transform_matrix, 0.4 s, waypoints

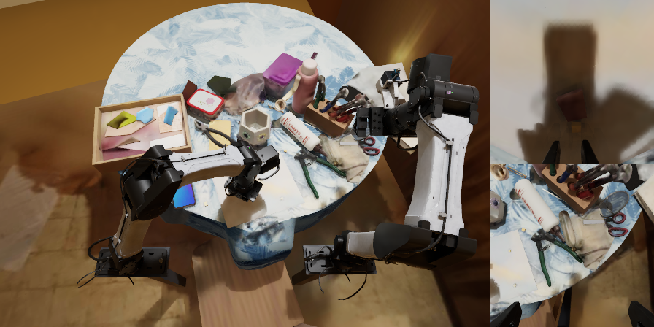R 274 -355 301, 44 2 -90, 0 -100 -2, 95. L 197 -19 30, -2 4 -100, -48 -87 -2, 20. Camera -127 -16 857, 48 -1 -88, -1 -100 1
right matrix: 0.899 0.003 0.438 0.274 -0.007 -1.000 0.022 -0.355 0.438 -0.023 -0.899 0.301; gripper: 0.095
left matrix: 0.875 -0.484 -0.025 0.197 -0.483 -0.875 0.036 -0.019 -0.039 -0.020 -0.999 0.030; gripper: 0.020

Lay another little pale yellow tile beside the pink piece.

right matrix: 0.899 0.004 0.438 0.274 -0.007 -1.000 0.022 -0.355 0.438 -0.023 -0.899 0.301
left matrix: 0.526 -0.850 -0.005 0.182 -0.850 -0.526 0.021 0.112 -0.020 -0.007 -1.000 0.054; gripper: 0.026
